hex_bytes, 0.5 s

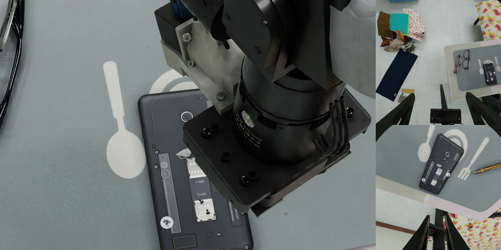R 90 565 233, 2 100 -1, 81 -1 58, 30. L -320 374 260, -3 88 47, 100 -1 7, 92. Camera 682, 6 90 44, 100 -7 0

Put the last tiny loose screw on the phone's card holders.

80C805801802808801AC7800800800800800800000
